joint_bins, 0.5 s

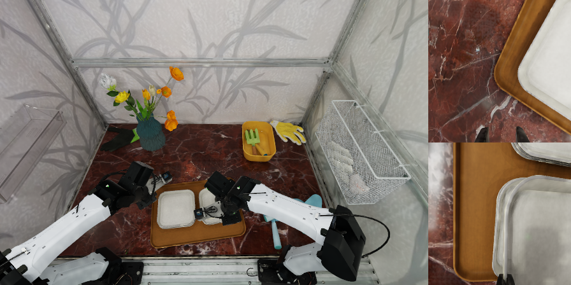R joints 56 80 61 -58 0 -51, 167 -82 117, 13 18 -98, 96 22 17, 3. L joints -32 64 50 -46 -12 31, 251 191 147, 53 -7 -85, -74 -53 -42, 22. Camera -123 -43 864, 65 -1 -76, -1 -100 0

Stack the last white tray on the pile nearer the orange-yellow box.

129 121 108 149 129 129 0 128 128 128 128 128 128 62
